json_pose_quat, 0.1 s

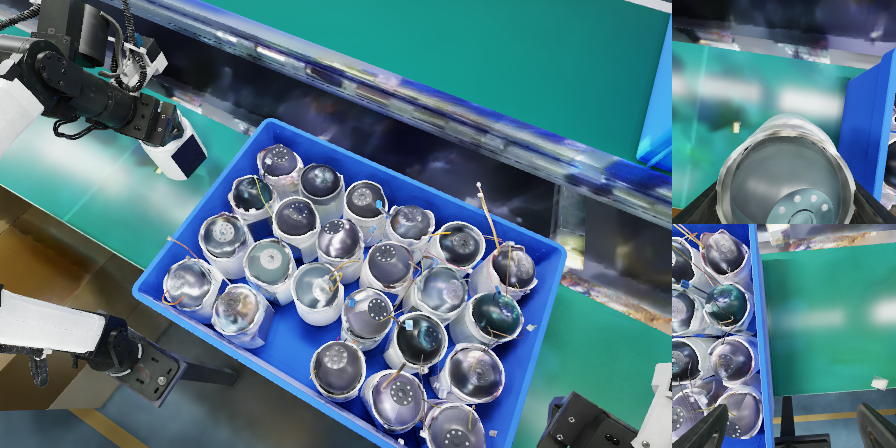R 226 -328 270, 46 -4 -89, -8 -100 0, 91. L 346 413 227, 44 7 -90, 15 -99 -1, 82. Camera 117 -60 735, 37 20 -90, 48 -88 0
{"right": {"position": [0.226, -0.328, 0.270], "rotation": [0.010, 0.971, -0.037, 0.236], "gripper": 0.091}, "left": {"position": [0.346, 0.413, 0.227], "rotation": [0.021, -0.971, -0.071, -0.227], "gripper": 0.082}}

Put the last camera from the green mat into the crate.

{"left": {"position": [0.318, 0.369, 0.300], "rotation": [-0.009, -0.974, -0.058, -0.219], "gripper": 0.066}}
